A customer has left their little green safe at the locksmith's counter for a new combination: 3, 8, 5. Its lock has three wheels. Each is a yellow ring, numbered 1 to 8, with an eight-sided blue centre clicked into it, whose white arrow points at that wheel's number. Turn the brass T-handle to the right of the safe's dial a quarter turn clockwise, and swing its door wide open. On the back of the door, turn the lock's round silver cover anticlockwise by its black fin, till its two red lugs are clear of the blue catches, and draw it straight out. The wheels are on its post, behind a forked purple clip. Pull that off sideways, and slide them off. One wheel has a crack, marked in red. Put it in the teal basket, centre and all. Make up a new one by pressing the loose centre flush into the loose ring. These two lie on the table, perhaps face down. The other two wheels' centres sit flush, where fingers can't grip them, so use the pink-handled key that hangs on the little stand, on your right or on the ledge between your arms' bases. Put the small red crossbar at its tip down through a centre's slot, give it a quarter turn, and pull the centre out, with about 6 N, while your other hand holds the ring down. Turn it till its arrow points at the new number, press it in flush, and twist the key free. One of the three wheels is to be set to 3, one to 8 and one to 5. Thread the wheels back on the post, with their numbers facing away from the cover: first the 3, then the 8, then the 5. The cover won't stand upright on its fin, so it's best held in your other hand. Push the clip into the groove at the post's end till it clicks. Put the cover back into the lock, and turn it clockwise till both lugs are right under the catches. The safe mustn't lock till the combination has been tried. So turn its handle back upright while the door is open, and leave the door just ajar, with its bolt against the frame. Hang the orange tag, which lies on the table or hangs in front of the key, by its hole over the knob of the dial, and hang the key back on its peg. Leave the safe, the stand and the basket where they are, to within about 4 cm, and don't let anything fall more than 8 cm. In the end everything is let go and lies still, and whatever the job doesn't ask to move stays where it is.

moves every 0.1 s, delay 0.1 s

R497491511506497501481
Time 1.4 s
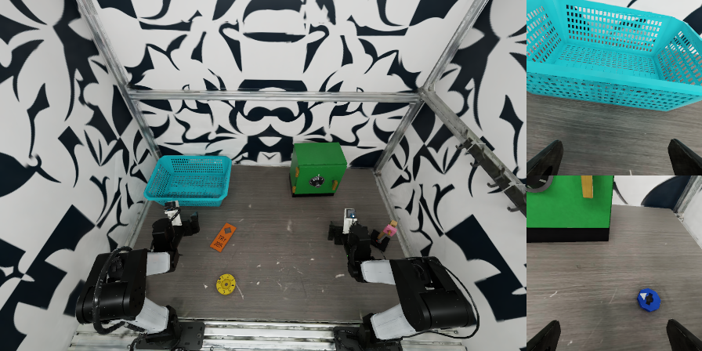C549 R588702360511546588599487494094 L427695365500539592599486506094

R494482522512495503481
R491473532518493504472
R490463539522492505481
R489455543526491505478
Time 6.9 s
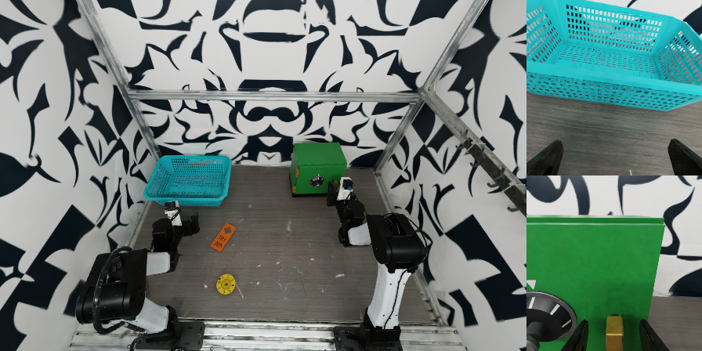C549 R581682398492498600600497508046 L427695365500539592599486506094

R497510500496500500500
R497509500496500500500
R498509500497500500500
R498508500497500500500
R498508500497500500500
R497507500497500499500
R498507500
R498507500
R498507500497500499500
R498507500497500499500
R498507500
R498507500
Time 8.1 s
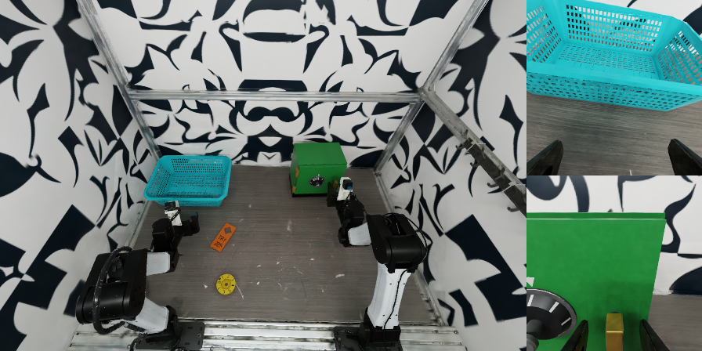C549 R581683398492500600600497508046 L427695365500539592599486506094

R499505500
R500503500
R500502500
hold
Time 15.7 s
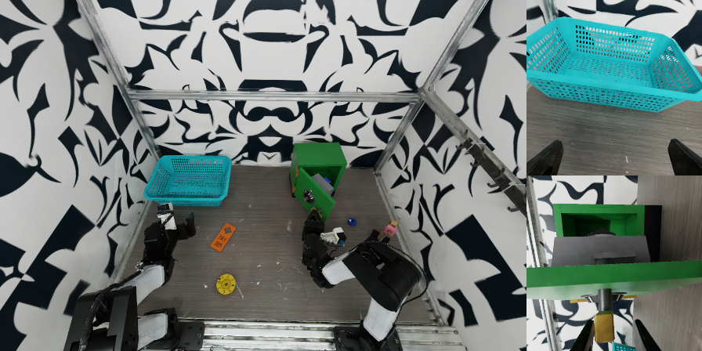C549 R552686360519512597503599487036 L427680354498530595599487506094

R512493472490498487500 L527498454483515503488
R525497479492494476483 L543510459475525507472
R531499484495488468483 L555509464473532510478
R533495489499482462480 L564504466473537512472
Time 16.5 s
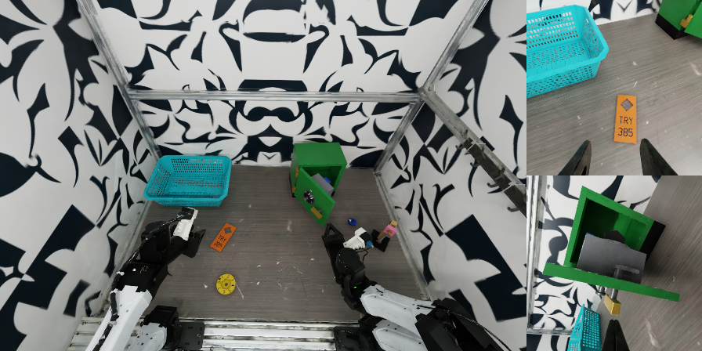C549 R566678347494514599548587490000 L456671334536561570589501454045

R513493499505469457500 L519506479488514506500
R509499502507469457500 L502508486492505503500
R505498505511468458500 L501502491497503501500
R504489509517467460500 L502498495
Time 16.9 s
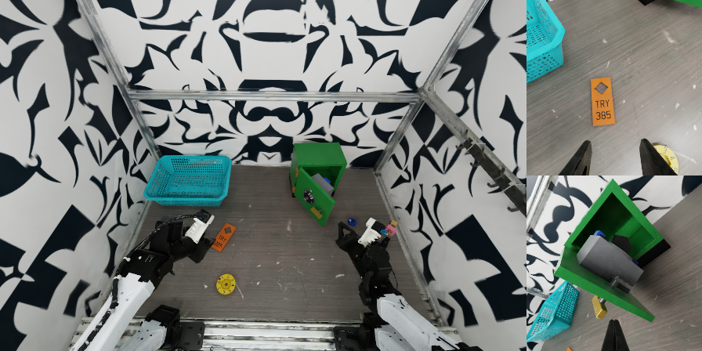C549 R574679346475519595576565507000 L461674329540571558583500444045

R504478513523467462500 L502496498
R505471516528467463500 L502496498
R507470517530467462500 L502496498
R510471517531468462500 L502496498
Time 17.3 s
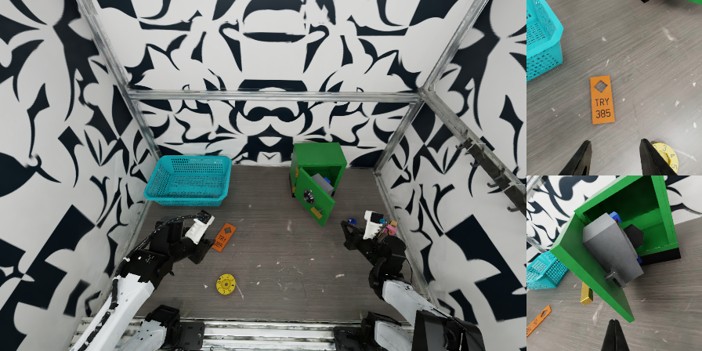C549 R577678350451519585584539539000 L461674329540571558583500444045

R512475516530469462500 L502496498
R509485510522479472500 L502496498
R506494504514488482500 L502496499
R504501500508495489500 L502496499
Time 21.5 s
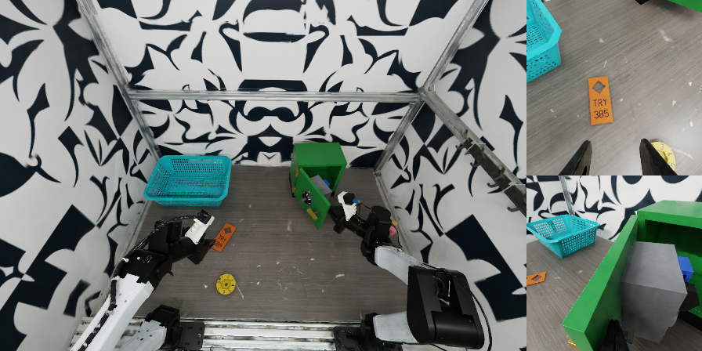C549 R559674362431521570571501570000 L461673329541570558582500442045

R470491490505504499500
R480491496505505499500
R479491499505505499500
R477492501505506500500
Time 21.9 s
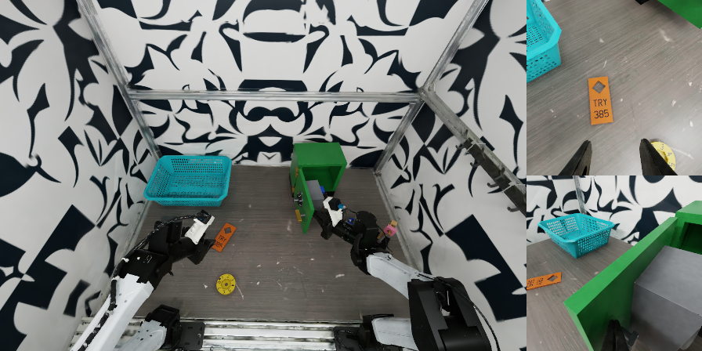C549 R547674356429521567568501573000 L461673329541570558582500442045

R478492502505506500500
R473492504505508500500
R472492509505512500500
R475492512505514500500
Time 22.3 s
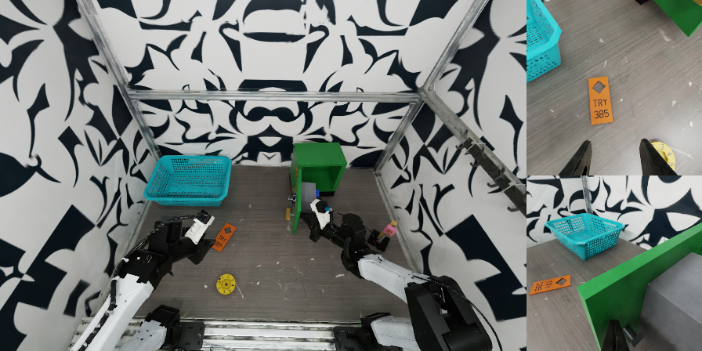C549 R535674354429521567569499573000 L461673329541570558582500442045

R474491519505517501500
R474487527506520501500
R477482529507520502500
R477481532507521503500
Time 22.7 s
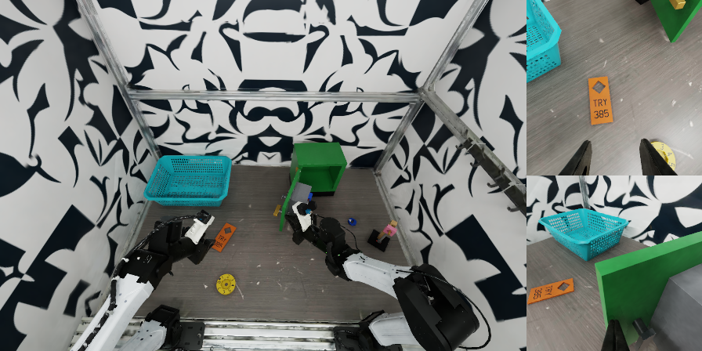C549 R522677355434525571573499568000 L461673329541570558582500442045

R478482535507523503500
R481483535506522503500
R481483537506523503500
R482484540506524503500
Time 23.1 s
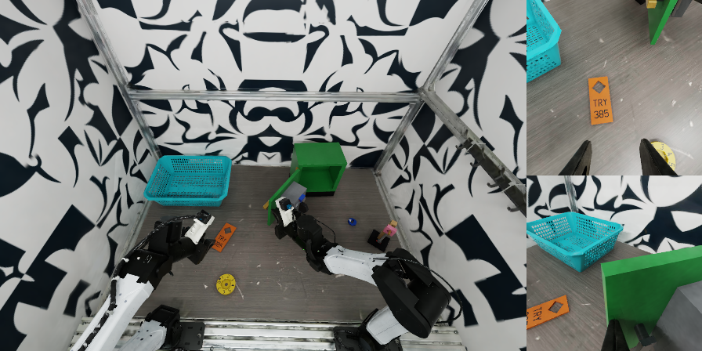C549 R512676361444523579581497558000 L461673329541570558582500442045

R485487538505522502500
R486489540504523502500
R488491541504524502500
R494492535503521501500
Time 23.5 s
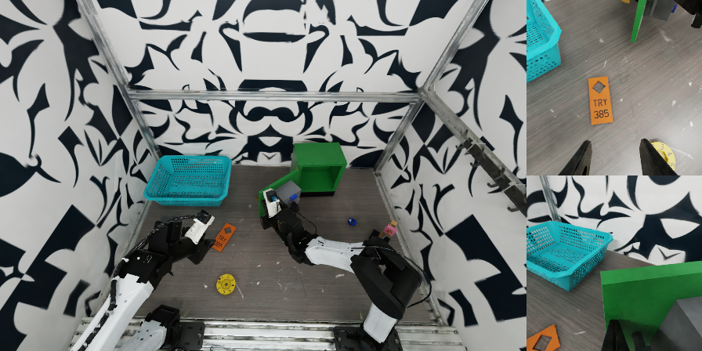C549 R503674371456521587589496545000 L461673329541570558582500442045

R496494534503522501500
R498495534502523501500
R496495537503522501500
R498497535502520500500
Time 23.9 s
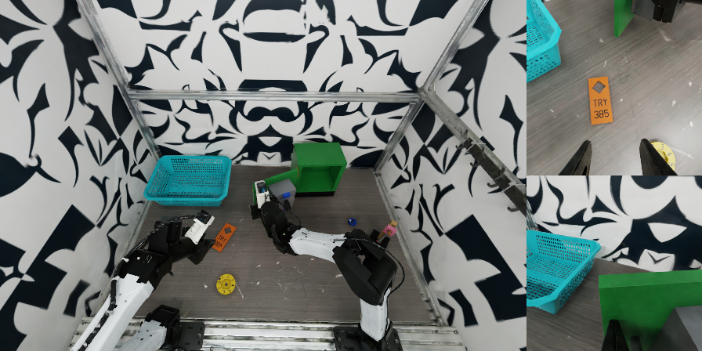C549 R497673380470520593595496531000 L461673329541570558582500442045

R504498531502518500500
R506499529502517500500
R506500527502516500500
R506500527502516500500
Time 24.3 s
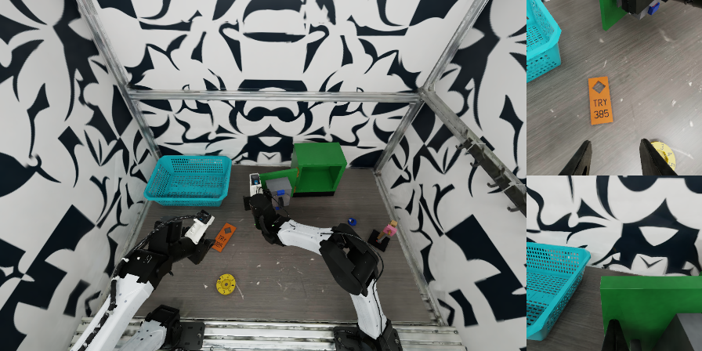C549 R495673387480520596598496521000 L461673329541570558582500442045

R506500527501515500500
R506500527501515500500
R507501520501512500500
R509501513502510500500
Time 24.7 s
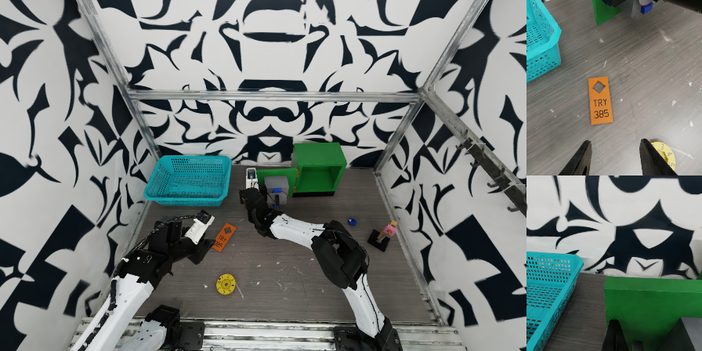C549 R493673393488520597599496513000 L461673329541570558582500442045

R512500493501508499500
R512496478502508500500
R513495478502507500500
R512481470504506502500
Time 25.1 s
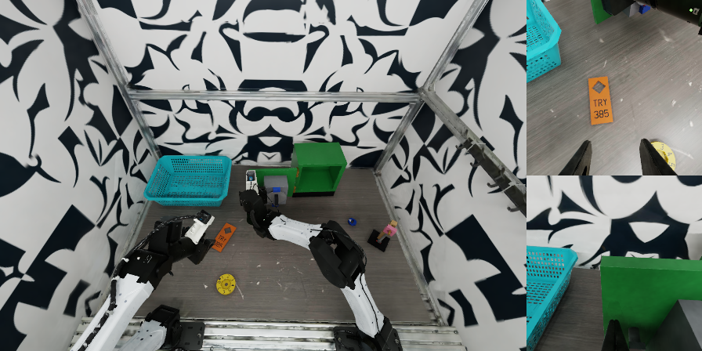C549 R494679388491524597599492512000 L461673329541570558582500442045

R514468468506507505500
R516466476507508506500
R519470476508507506514
R524479475508507506507
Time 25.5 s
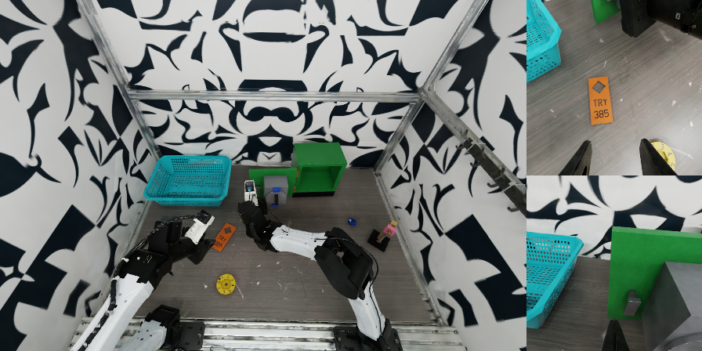C549 R494675377489523597599492513003 L461673329541570558582500442045

R535493475510506505523
R538495478513505506517
R532490487514505507512
R533488491515504508520
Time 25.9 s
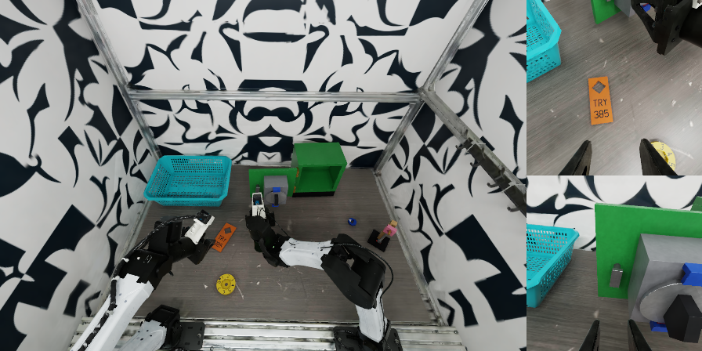C549 R503683368489521597599490513026 L461673329541570558582500442045

R532484493516504509520
R534486492516503508511
R525481497514503508500
R522479500513503508500
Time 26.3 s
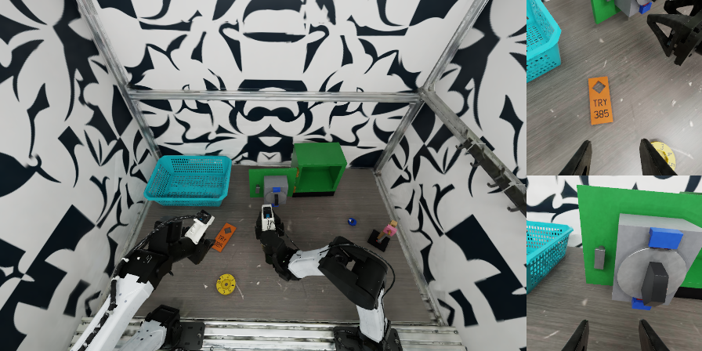C549 R511686363488514598599491514045 L461673329541570558582500442045

R520482501512503507500
R522489499510503505500
R520493500508504504500
R518495501507504504500
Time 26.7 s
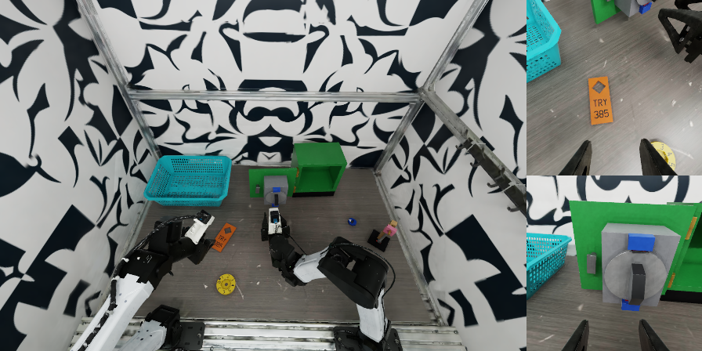C549 R515684361487506599599494514045 L461673329541570558582500442045

R516498501506504503500
R517501501505504502500
R517502501505504501500
R516501501505503501500
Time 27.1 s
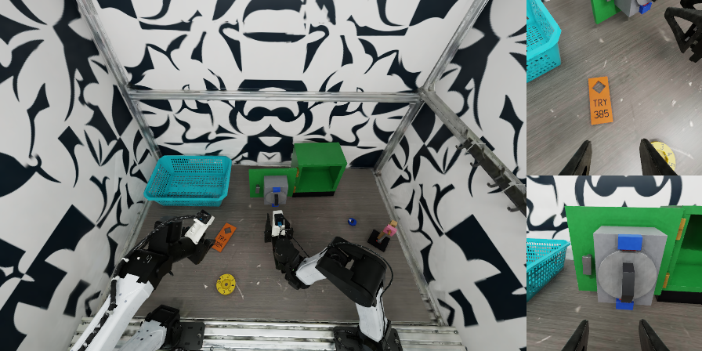C549 R517685360486503599599495514045 L461673329541570558582500442045

R515501502505504501500
R512499503504504501500
R510498503503504501500
R510497503503504501500
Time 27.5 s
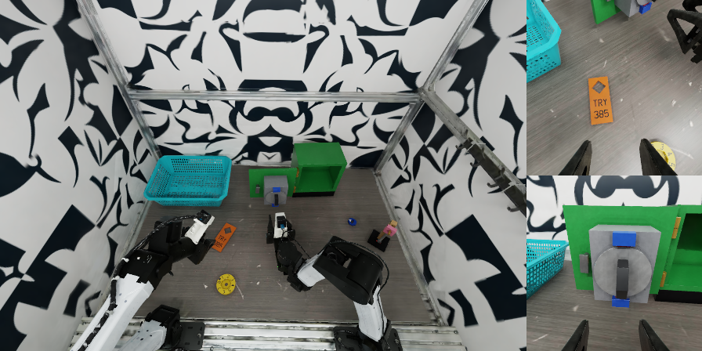C549 R518685360486501599599496514045 L461673329541570558582500442045

R510498503502504500500
R510499504502504500500
R510499504502504500500
R510499504502504500500
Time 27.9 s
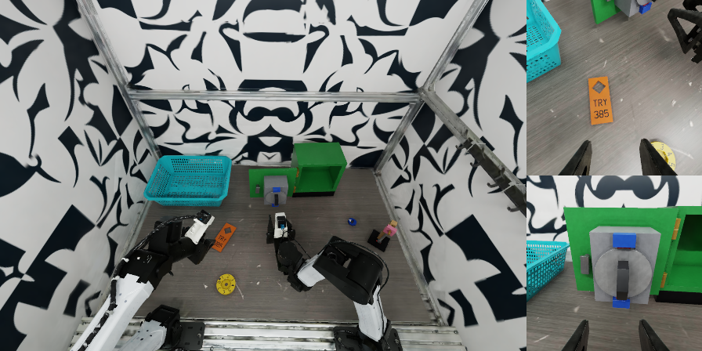C549 R518685360485500599599496515045 L461673329541570558582500442045

R510499504502505500500
R511499504502505500500
R511499504502505500500
R510499504502505500500
R511499504502505500500
R511499504502505500500
R510499504502505500500
R510499504502505500500
R511499504502505500500
R511499504502505500500
R510499504502505500500
R511499504502505500500
R510499504502505500500
R510499504502505500500
R511499504502505500500
R511499504502505500500
R511499504502505500500
R510499504502505500500
R511499504502505500500
R509500503501504500500
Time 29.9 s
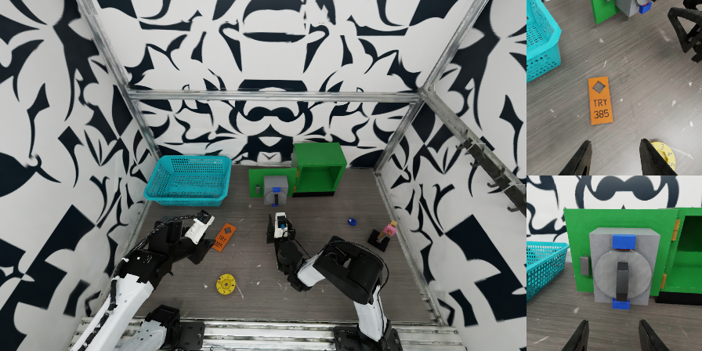C549 R518685360485499599599496515045 L461673329541570558582500442045

R508501502501504500500
R508502502501504499500
R508501502501504499500
R508502502501504499500
R508502502501504500500
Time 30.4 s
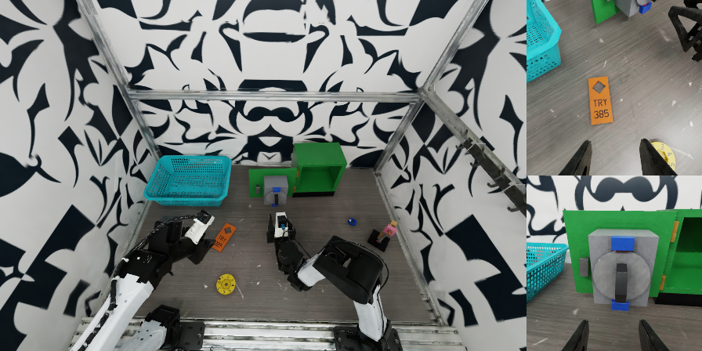C549 R518684360485499599599496514045 L461673329541570558582500442045

R508502502501504500500
R508502502501504500500
R508502502500504500500
R508502502500504499500
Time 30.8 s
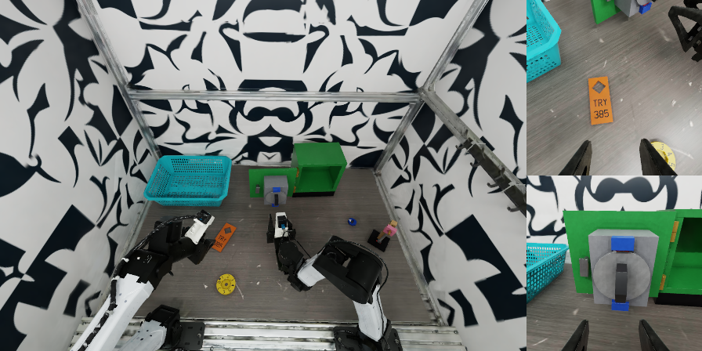C549 R518684360486499599599496514045 L461673329541570558582500442045

R506502513500505500500
R504502525500507500500
R503501524500507500500
R501501525499506501500
R501502522499505500500
R501503521499505500500
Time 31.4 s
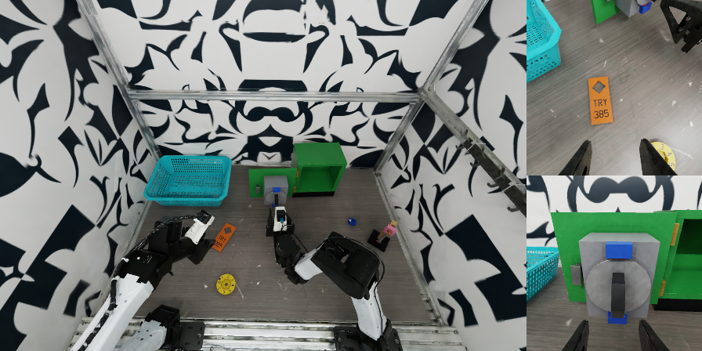C549 R518684367490498599599497510045 L461673329541570558582500442045

R502504520499504500500
R502505517499503500500
R501504516
R501503513
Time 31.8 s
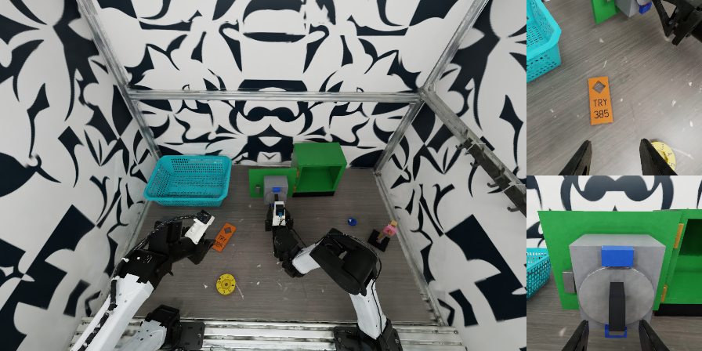C549 R518684372492499600600496508045 L461673329541570558582500442045

R501502512
R501501512
R502501514
R502502514
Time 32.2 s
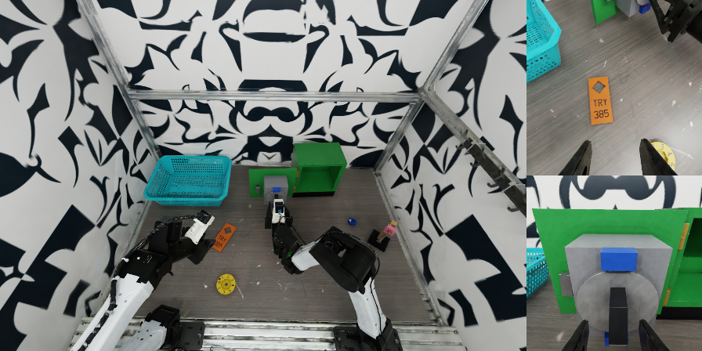C549 R518684375492499600600496508045 L461673329541570558582500442045

R502502512
R502502509
R502502507
R502501506
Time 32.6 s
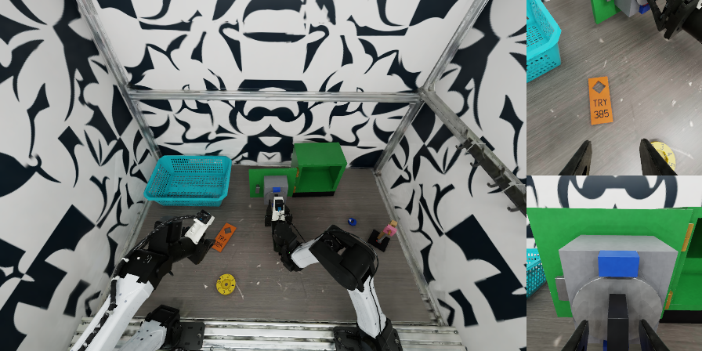C549 R518685376492500600600496508045 L461673329541570558582500442045

R502501506
R502500506
R503501505
R503501505
R503501505
R503501505
R503501505
R503501505
R503500505
R503499503
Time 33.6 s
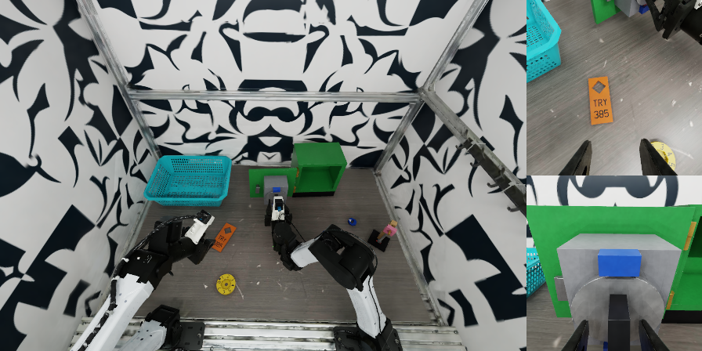C549 R518685377492500600600496508045 L461673329541570558582500442045

R501499501
hold
hold
R501499501500501500460
R501499501500501500460
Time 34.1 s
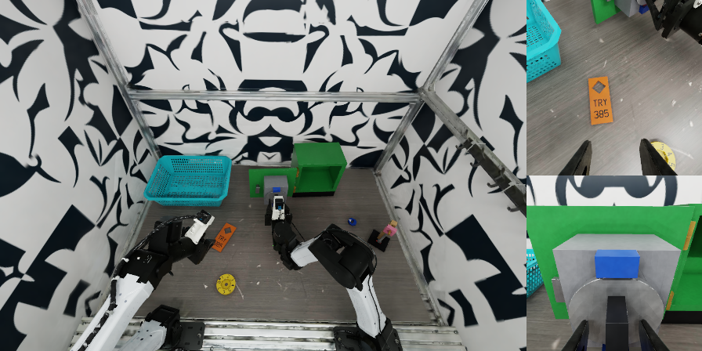C549 R518685377493500600600496507025 L461673329541570558582500442045

R501499500500501500476
R500499500500500500487
R500499500500500500487
R500499500500500500487
R500499500501500491490
R500499500502501481490
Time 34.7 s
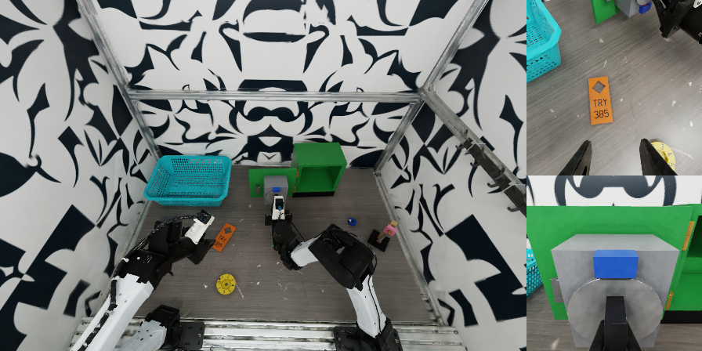C549 R518685378493500600600496507014 L461673329541570558582500442045

R500499500503501472490
R499499500503501467490
R499499500503500465490
R499499500503500463490
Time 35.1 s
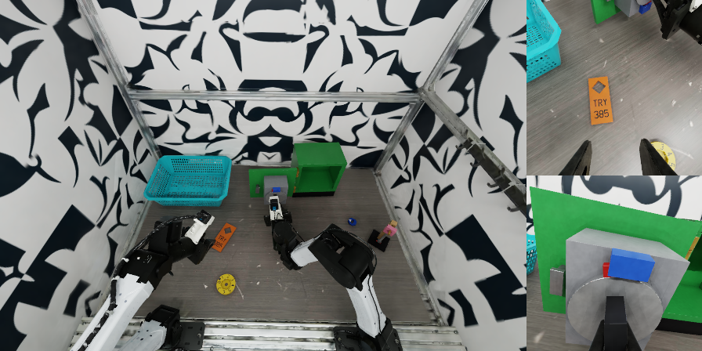C549 R519685378493500600595471506014 L461673329541570558582500442045

R498499500503500462490
R499499500503501462490
R498499500503501462490
R498499500503500462490
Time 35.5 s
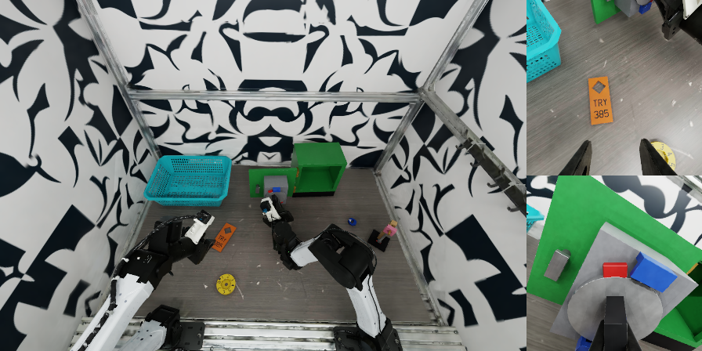C549 R519684378494500600581441505014 L461673329541570558582500442045

R498499500503500471490
R498499500502500481490
R497500499501499493490
R497500498500499502490
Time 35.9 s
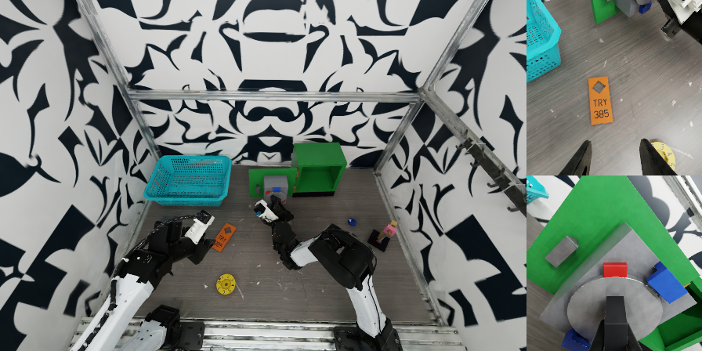C549 R520684378494500600567426504014 L461673329541570558582500442045

R497500494500499503490
R496500491
R497500488
R497500485
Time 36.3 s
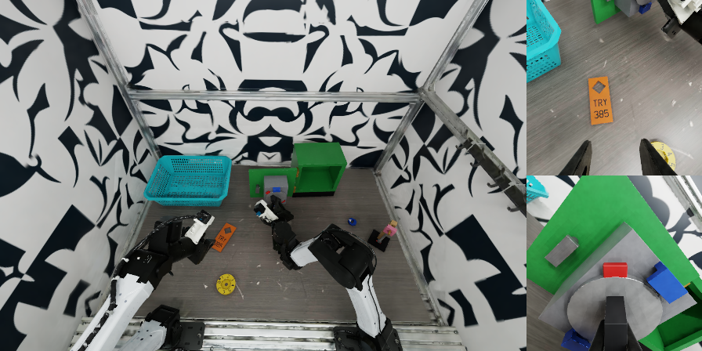C549 R520684378494500600567426504014 L461673329541570558582500442045

R497500480
R498500476
R498498474
R499498473
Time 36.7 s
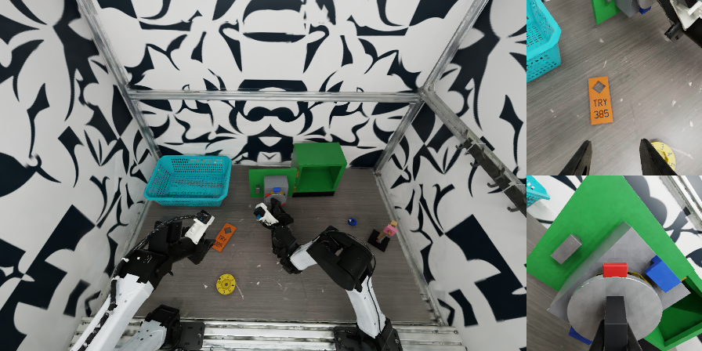C549 R520685373495499600568427503014 L461673329541570558582500442045

R498496472
R498496472
R497496471
R497496470
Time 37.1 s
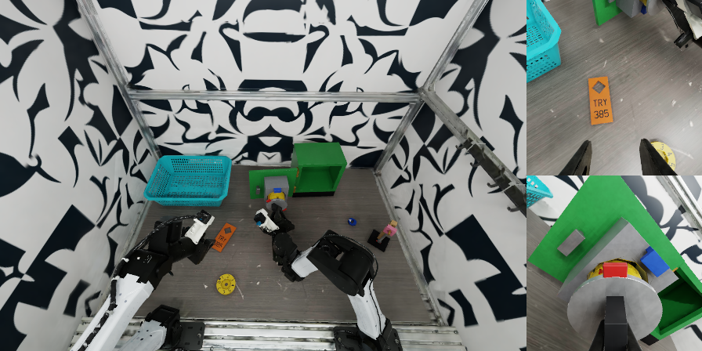C549 R520685367496499600568427502014 L461673329541570558582500442045

R498496468
R498495466
R499495475
R500489486
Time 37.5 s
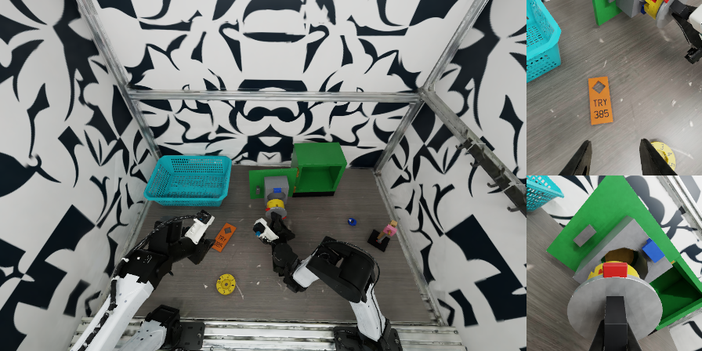C549 R519688357492503600565424507014 L461673329541570558582500442045

R502482495503501505490
R503475498505502507490
R503473499506502508490
R503472499506502509490
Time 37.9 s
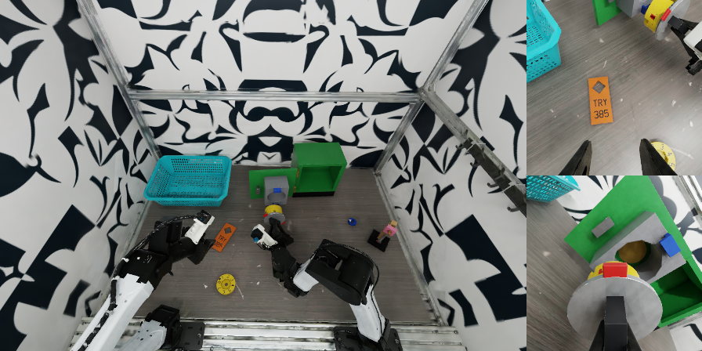C549 R518691356492506599562422510014 L461673329541570558582500442045

R503471499507502509490
R503471499507502509490
R502471499507502509490
R502471499507502509490
R502471499507501509490
R502471499507501509490
R502471499507501509490
R502471499507501509490
R502471499507501509490
R502472499507501509490
R502474499506501509490
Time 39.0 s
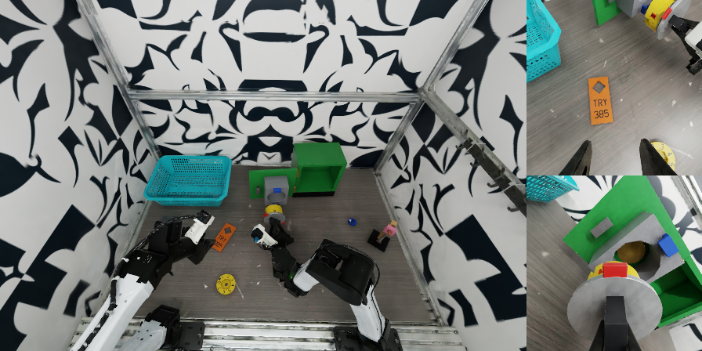C549 R518689356492504600563423508014 L461673329541570558582500442045

R502481499504501507490
R501489499503501504490
R501493499502501503490
R501494499502500503490
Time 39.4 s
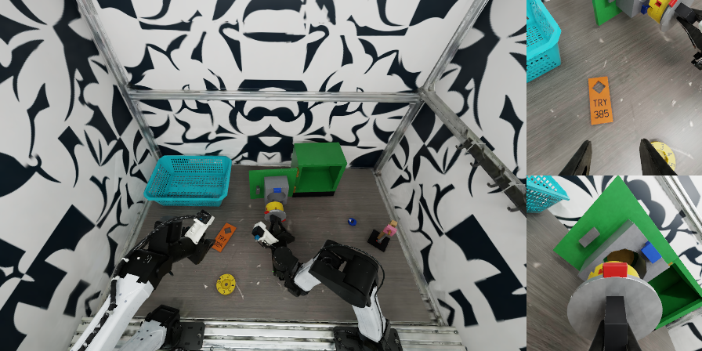C549 R519686356493502600566425506014 L461673329541570558582500442045

R501493499502500503490
R500494499502500503490
R500494499502500503490
R500493499502500503490
R503485486501497504490
R507476474499494506490
R508470466494483511490
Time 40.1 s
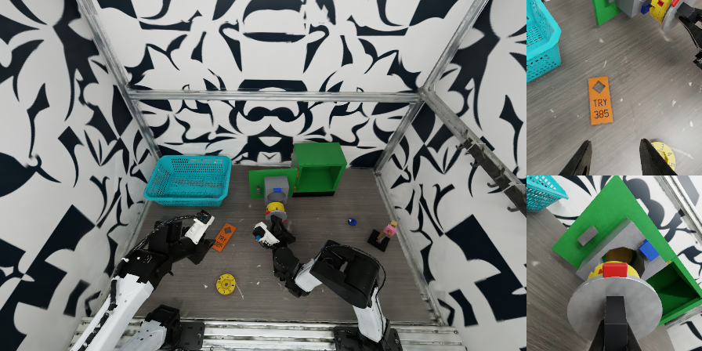C549 R521684353492503600565425507014 L461673329541570558582500442045

R503467465490472516490
R498475468486464518490
R494488471482459517490
R490499470479456515490
